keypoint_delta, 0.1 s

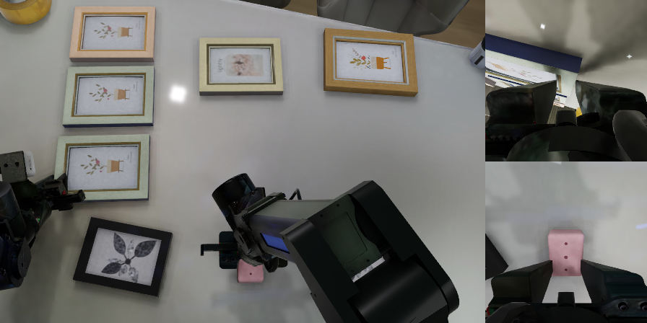R 48 823 127, -4 100 -1, -100 -4 -2, 35. L -305 826 266, 11 63 76, -96 26 -7, 22. Camera 846, 4 94 35, 100 -4 0

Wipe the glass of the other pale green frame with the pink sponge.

R500500500493499500507500500 L500500500523493505481504501
